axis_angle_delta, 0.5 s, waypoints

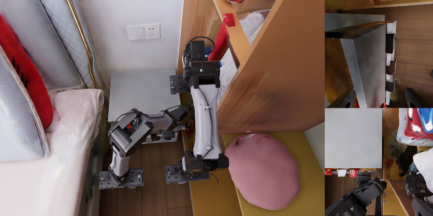R 280 -164 334, 45 1 -89, 1 -100 -1, 92. L 251 -87 -25, 27 2 -96, -96 3 -27, 70. Camera -111 -44 903, 47 -2 -88, -8 -100 -2

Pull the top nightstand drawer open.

right rotation: -0.03 -1.00 -0.02 0.1
left position: -1.9 0.4 -2.1; rotation: -0.65 0.13 0.75 1.0; gripper: 5.6
